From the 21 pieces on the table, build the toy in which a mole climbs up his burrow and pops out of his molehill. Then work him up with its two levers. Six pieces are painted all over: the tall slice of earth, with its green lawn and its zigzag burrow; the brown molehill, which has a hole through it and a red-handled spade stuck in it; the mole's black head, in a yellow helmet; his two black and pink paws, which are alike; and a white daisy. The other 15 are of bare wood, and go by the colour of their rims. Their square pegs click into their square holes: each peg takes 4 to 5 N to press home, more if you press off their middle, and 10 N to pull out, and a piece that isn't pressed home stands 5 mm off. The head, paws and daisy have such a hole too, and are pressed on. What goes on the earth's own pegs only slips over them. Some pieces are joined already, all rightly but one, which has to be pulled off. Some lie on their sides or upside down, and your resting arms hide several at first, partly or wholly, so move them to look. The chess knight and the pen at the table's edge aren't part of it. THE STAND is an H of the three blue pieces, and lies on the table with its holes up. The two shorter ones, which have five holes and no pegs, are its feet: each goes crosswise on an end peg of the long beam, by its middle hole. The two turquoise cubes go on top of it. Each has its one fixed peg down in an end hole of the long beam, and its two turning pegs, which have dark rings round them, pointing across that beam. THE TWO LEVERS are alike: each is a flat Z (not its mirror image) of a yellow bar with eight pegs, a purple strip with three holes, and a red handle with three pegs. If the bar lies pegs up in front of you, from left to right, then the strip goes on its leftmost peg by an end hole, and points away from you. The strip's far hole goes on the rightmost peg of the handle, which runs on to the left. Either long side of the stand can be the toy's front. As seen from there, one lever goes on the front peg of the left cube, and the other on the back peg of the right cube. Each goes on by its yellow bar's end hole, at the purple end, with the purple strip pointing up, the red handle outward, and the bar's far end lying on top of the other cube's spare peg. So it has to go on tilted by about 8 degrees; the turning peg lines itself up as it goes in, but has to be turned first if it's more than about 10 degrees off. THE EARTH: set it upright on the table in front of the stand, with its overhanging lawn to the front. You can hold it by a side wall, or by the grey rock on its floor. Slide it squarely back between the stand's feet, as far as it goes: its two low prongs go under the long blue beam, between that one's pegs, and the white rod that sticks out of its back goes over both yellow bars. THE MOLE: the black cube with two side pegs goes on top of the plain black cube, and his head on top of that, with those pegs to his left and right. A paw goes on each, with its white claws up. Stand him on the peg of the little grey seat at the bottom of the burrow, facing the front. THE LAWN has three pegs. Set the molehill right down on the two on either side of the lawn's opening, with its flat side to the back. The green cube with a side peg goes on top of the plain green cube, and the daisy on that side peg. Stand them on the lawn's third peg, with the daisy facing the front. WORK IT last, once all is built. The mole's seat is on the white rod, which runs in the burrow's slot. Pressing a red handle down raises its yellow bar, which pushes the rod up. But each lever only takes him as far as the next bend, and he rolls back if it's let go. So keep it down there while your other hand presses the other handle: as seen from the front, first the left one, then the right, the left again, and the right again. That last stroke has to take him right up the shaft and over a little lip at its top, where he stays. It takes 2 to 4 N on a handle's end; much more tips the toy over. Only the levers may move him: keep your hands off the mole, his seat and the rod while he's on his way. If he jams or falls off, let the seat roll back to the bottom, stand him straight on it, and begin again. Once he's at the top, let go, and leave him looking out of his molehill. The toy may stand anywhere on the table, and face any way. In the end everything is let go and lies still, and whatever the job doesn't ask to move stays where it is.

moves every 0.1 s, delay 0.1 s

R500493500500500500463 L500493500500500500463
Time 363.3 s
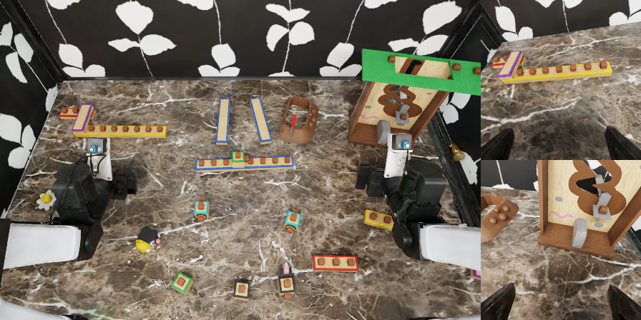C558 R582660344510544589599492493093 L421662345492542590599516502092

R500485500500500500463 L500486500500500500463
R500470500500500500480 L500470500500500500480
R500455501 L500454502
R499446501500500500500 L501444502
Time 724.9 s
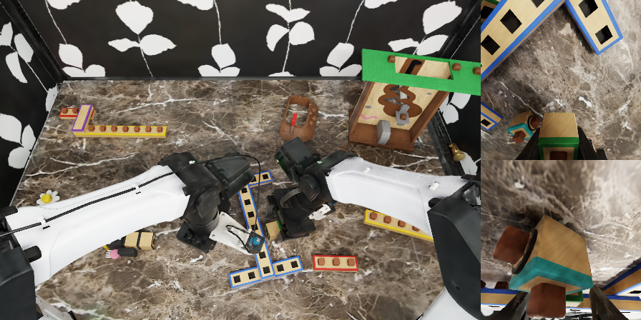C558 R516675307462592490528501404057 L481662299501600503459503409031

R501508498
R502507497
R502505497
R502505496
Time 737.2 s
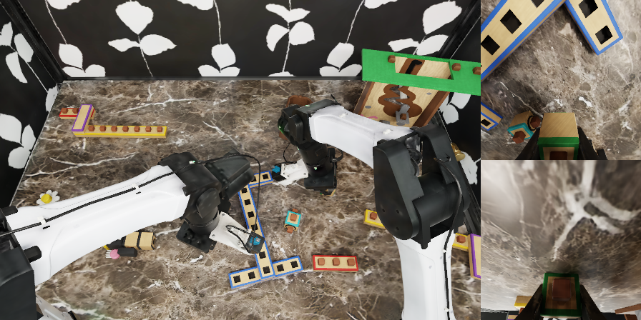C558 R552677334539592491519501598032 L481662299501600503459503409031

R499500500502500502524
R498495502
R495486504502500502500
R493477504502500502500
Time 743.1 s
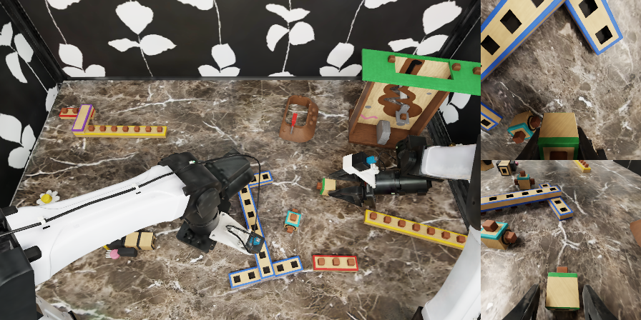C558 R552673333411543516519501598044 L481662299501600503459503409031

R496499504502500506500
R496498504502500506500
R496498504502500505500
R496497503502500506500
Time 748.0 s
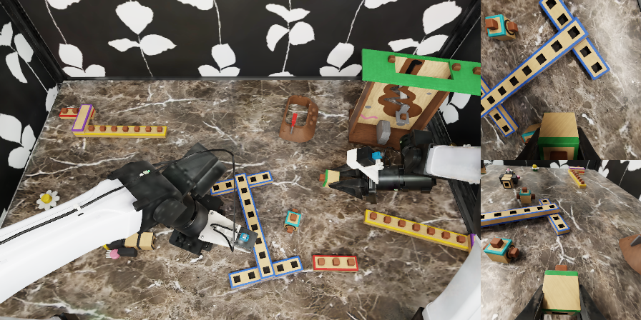C558 R550663333410538519519496598030 L487654296535594504462518409031

R486481471506501501490 L516481502502501479490
R486475475511501500490 L518477502503501477490
R486473478514502500490 L520474503503501475490
R488478481512502500490 L517477502503501478490
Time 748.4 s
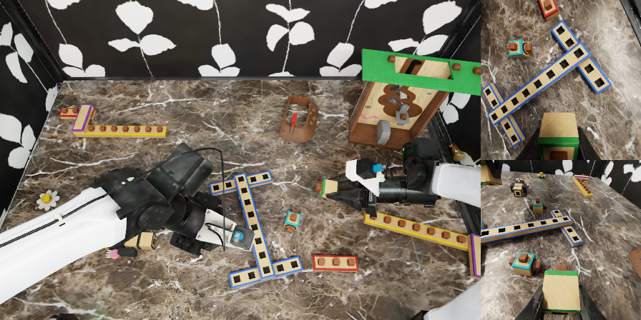C558 R545657323409537521520492598030 L490650295550586504465525410031

R487477481512502501490 L519474503503500476490
R487476481513503501490 L521472503503500474490
R489481483510502501490 L517476503503500478490
R489478483512502500490 L518472503503500476490
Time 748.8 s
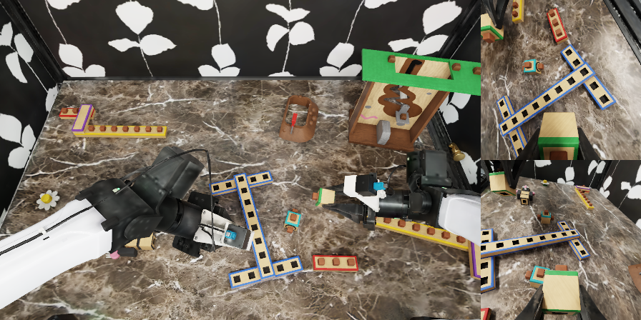C558 R541650314409534525520483596030 L493647295565576505470531410031

R489477484512503500490 L520468504504500473490
R491485485509503500490 L516472503503500477490
R491483485510504499490 L517469504504500475490
R491483486511505499490 L519465504504500473490
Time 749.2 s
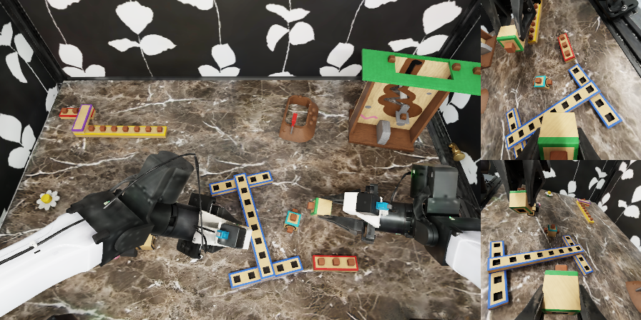C558 R536643306408529527520474594030 L497643294577563506477536410031

R488481479512505498490 L519464503504500470490
R488476479513506499490 L519460503505500469490
R487477483512507499490 L518459504506500471490
R487482488509508499490 L515460505506501474490
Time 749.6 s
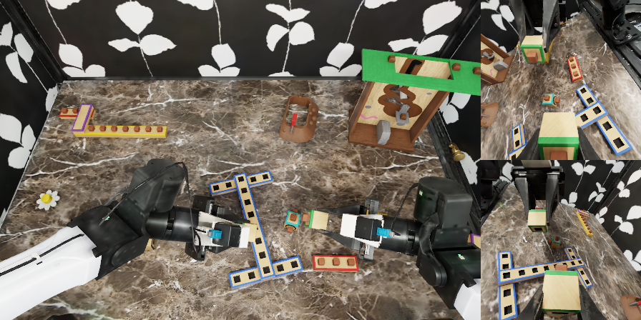C558 R531635296408525529518463591030 L501639293588546506486540409031

R491489496506509499490 L512464504506501479490
R491494507504510499490 L509468503506501482490
R491499514502510499490 L507475502505501486490
R489498516503509500490 L506479501504501488490
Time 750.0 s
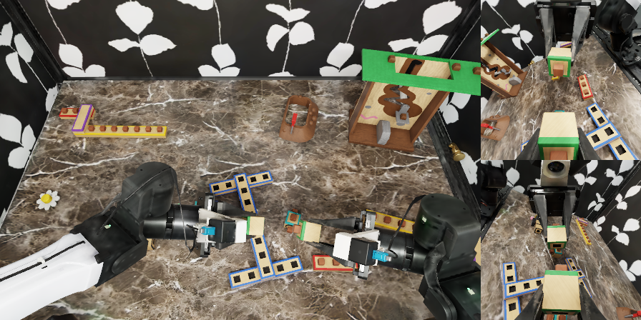C558 R525630290408524530518458589030 L504633294595531508493544410031

R494496517505509500490 L505482501504501490490
R496495518506509501490 L503486501503501492490
R497493517506509501490 L502489501503500493490
R495493516506508501490 L502490500503500494490
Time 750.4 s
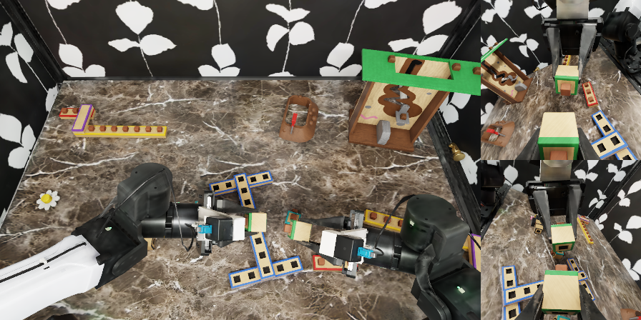C558 R522631291408525531519459589030 L505630295596525508496545411031

R494493515506507501490 L502491500502501495490
R496491515507507502490 L502490501503500495490
R497489515507507502490 L502491501503501495490
R497487515508507503490 L501491501503500496490
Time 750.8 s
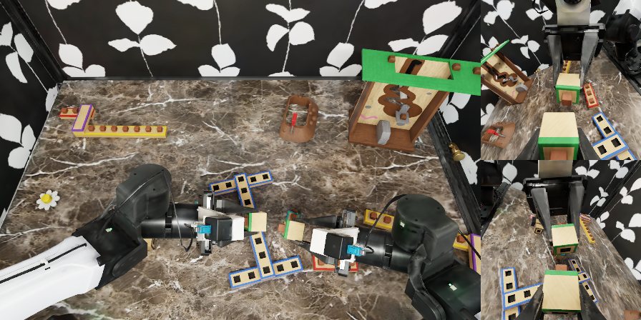C558 R520632291409527531519460590030 L505630295597524508497545411031

R498488514508506503490 L501492501502500496490
R499488514508506503490 L501493500502500496490
R501488513508506502490 L501493500502500496490
R501488512508506502490 L501493500502501496490
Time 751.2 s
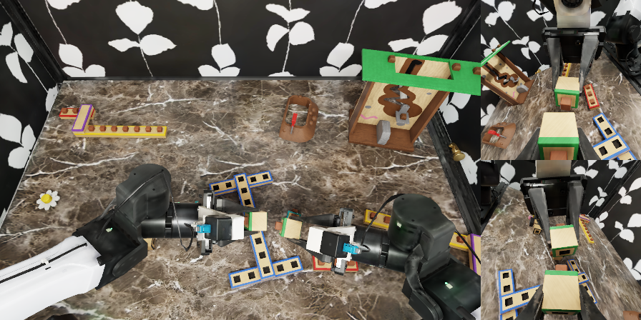C558 R519632292409527532520460590030 L505630295597524509497545411031

R501488512507506502490 L501492500503501496490
R501488511507506502490 L501492501503501497490
R502488511507505503490 L501492501503500497490
R502487511507505503490 L501493501503500497490
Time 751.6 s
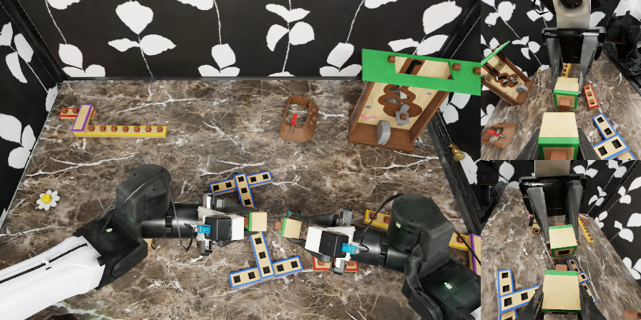C558 R518632292409527532520460589030 L505630295597523508497545411031

R502487511507505503490 L501492501503500497490
R501487510507505503490 L501492501503500497490
R501487511507505503490 L501492501503500497490
R502487511507505503490 L501492501503500497490
R502487511508505503490 L501492501503500497490
R502487511508505503490 L501492501503500497490
R502488511508505503490 L501493501502500497490
R502488511508505503490 L500495500
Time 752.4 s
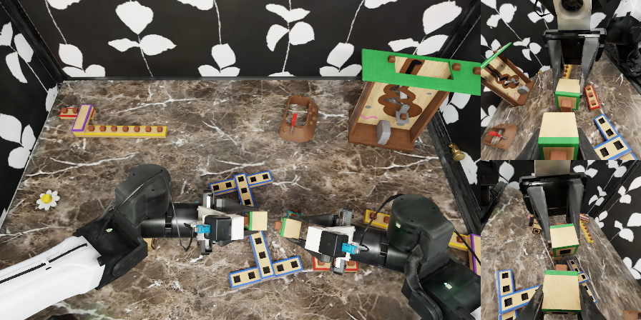C558 R518632292409527532520460590030 L505629295597522509497547412031

R502488511508505503490 L500497500
R502488511507505502490
R502489511507505502490
R502489509507504502490
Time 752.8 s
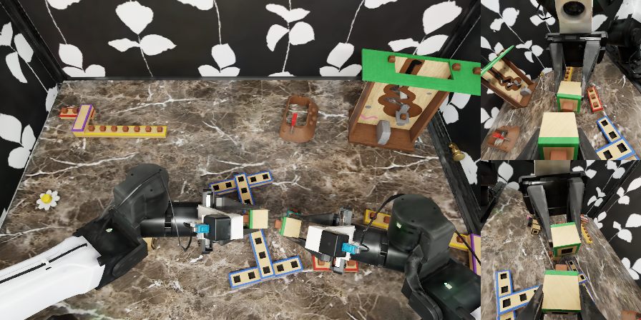C558 R518632293409526533521459589030 L506628295597521509498548412031

R501489509506504502490
R501489509506504502490
R501489509506504502490
R502489509506504502490
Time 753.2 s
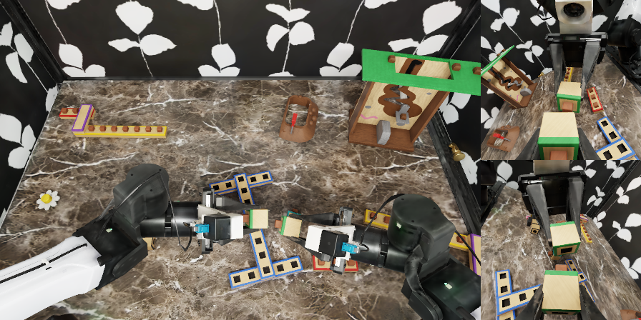C558 R519632293410526533521459589030 L506628295597520509498547412031

R501489509506504502490
R501490507506503502490
R501491506505503502490
R501491506505503502490
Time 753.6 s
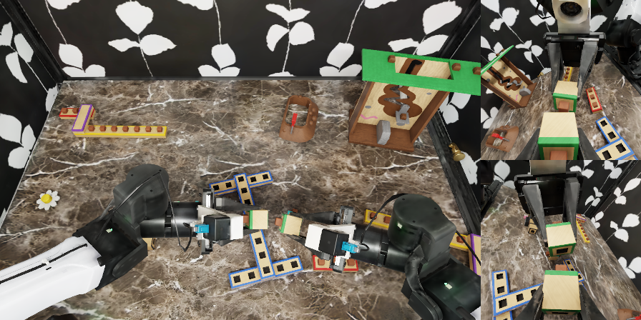C558 R519631294410526535522458588030 L506628295597521509498547412031

R501492506504502502490
R501493506504502502490
R501493505504502502490
R500493504504502502490
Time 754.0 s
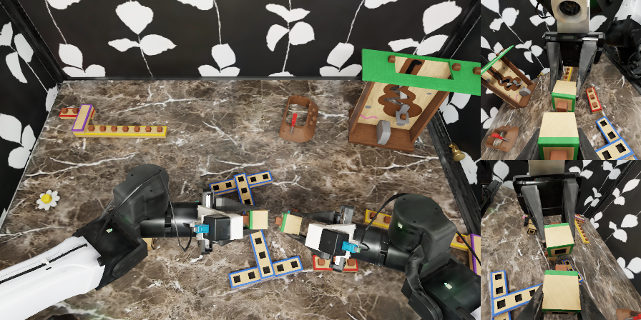C558 R519631294410525535523457588030 L506628295597521509498547412031

R500493504504502502490
R500494504503502501490
R501494504503502501490
R501494504503502501490
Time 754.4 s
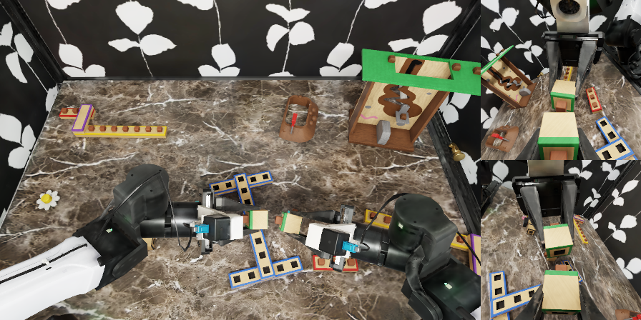C558 R519631294410525536523457588030 L506628295597520509498547412031

R501494504503502501490
R501495504503502501490
R501495504503502501490
R501495505503502501490
R501495504503502501490
R501495504503502501490
R500496503503501501490
R500499501501501500490
R500500500500500500490
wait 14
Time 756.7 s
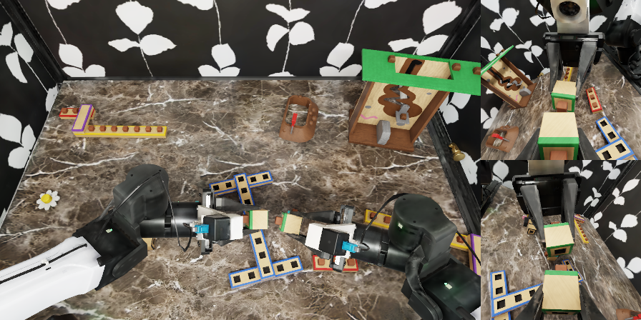C558 R519631294410525535523458588030 L506628295598520509498547412031

hold
hold
hold
R496499503
R493498505501500500490
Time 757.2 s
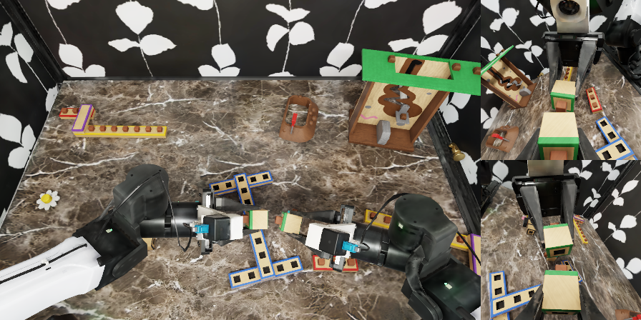C558 R519631294410525536523457587030 L506628295598520509498547412031

R491497506
R491494507
R491490507503502501490
R493490507504503501490
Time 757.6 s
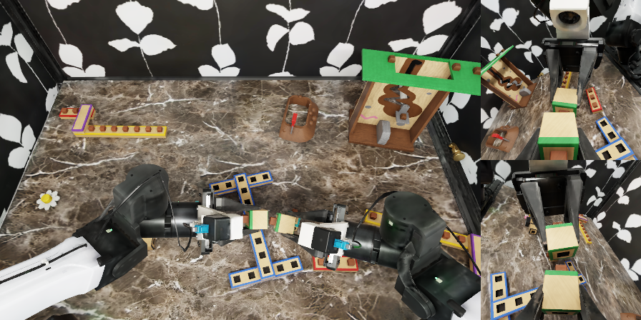C558 R516632295410526534521459589030 L506628295598520509498547412031

R493491506503503501490
R494492507502503501490
R495492506502502501490
R496491505502502501490
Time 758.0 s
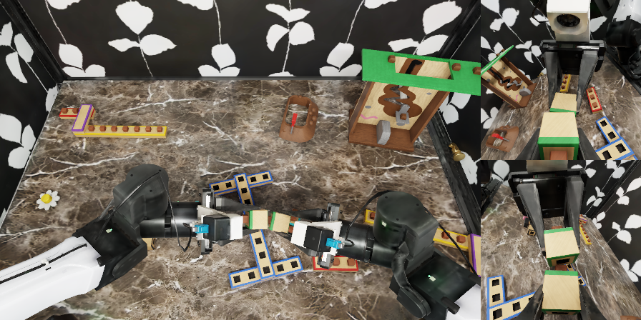C558 R514633295410527534521458588030 L506628295598520509498547412031

R497490504503501501490
R497489503503501502490
R497489503503500502490
R498489503503500502490
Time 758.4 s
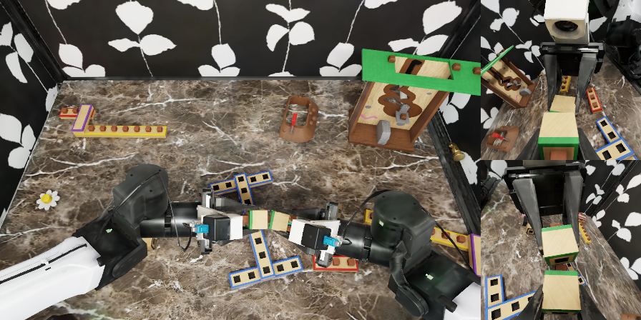C558 R514633296411527535522458588030 L506628295598520509498547412031

R497489502503500502490
R497489502503500502490
R497489502503500502490
R498489502503500502490
R498489502503500502490
R498489502503500502490
R498489502503500502490
R498489502503500502490
R498490501
R498492500
R498494499
R498494499
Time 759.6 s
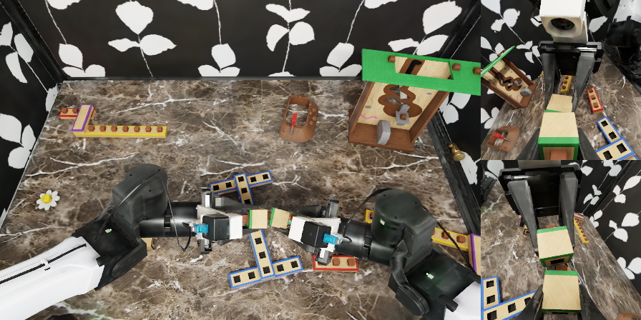C558 R514632297411527537524458587031 L505628295598520509498547412031

R498494499
R498494499
R497494499
R498494499
R498494499
R498495499
R498495498
R498495498
R495483490502495504490 L498509504498498503490
R494472483503492506490 L496515507496495504490
R493471482504491506490 L496516508496495505490
R493477483509493505490 L496515507496495505490
R493483486514494505490 L496517505495496505490
R493490485508493504490 L497511507497496503490
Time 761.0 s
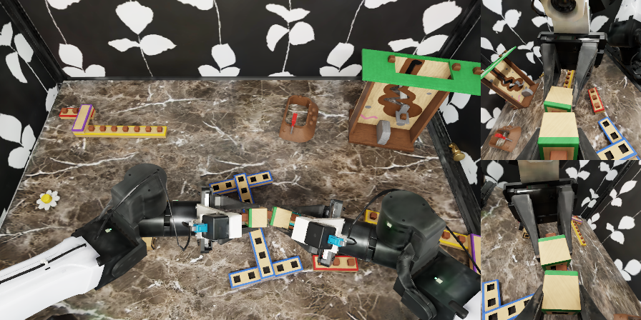C558 R514628296411525538525456586031 L505627296598519510499548412031

R493497484501491502490 L497505508499495502490
R494503483493489501490 L498499509501495501490
R494509482488488499490 L499495510502495499490
R494509482488488499490 L499494511502495499490
